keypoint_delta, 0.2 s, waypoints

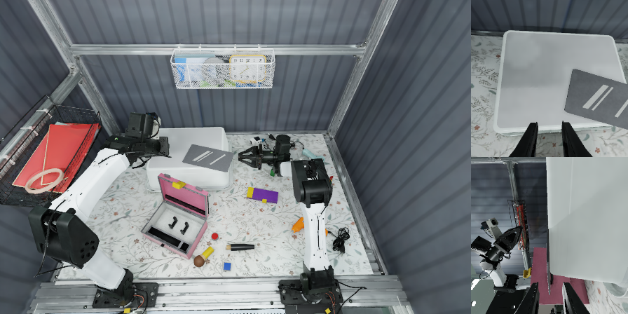R 20 740 617, -100 1 1, 1 100 -3, 22. L -276 620 570, 8 73 68, 100 -10 -2, 24. Camera 867, -1 77 64, 100 1 0

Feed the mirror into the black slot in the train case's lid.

R492502505500503480500494481 L475501465530483503523486516
